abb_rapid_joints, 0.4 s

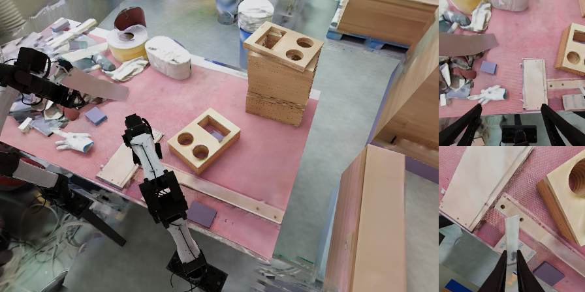R joints 54 113 102 -67 1 13, 256 30 131, 14 16 -98, 65 -76 -4, 17. L joints 14 76 99 -83 7 11, 280 355 308, 51 0 -86, 0 -100 0, 95. Camera -90 -443 1016, 50 25 -83, 45 -90 0
T_ROB_R: MoveAbsJ [53.6,112.8,101.8,-66.9,0.9,12.6], vmax, fine, tool0;
T_ROB_R: g_MoveTo 16.6;
T_ROB_L: MoveAbsJ [13.5,76.4,98.7,-82.5,7.1,11.5], vmax, fine, tool0;
T_ROB_L: g_MoveTo 94.6;

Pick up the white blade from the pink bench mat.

T_ROB_R: MoveAbsJ [60.4,124.0,114.2,-67.6,1.5,4.3], vmax, fine, tool0;
T_ROB_R: g_MoveTo 0.0;
